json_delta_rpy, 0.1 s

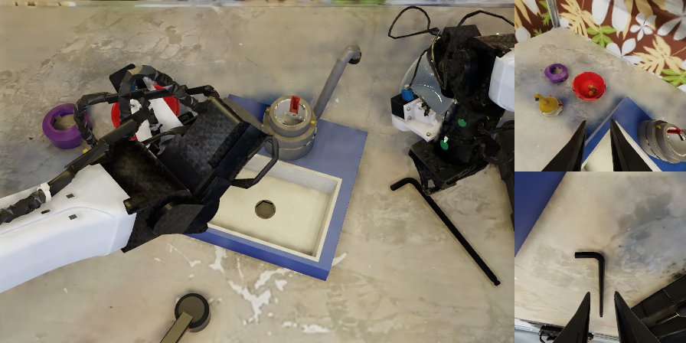R 335 -264 52, -8 -4 -100, 50 -87 0, 31. L 358 112 155, 80 26 -55, 43 -88 21, 31. Camera 4 0 696, 48 0 -88, 0 -100 0

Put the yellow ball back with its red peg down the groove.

{"right": {"position": {"x": -0.1, "y": 0.3, "z": -0.2}, "grip": 0.34}, "left": {"position": {"x": -4.4, "y": 11.9, "z": -2.0}, "rotation": {"roll": 0.6, "pitch": 1.9, "yaw": 1.5}, "grip": 0.34}}
